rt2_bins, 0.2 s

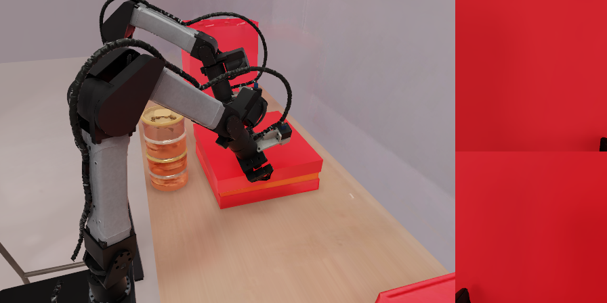R 388 -91 101, 54 33 -77, 7 -93 -36, 93. L 390 119 107, 26 -26 -93, -24 -95 20, 93. Camera 92 -737 586, 26 80 -54, 95 -30 1

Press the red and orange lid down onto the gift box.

0 127 128 121 124 125 128 1 127 129 120 123 124 128 0
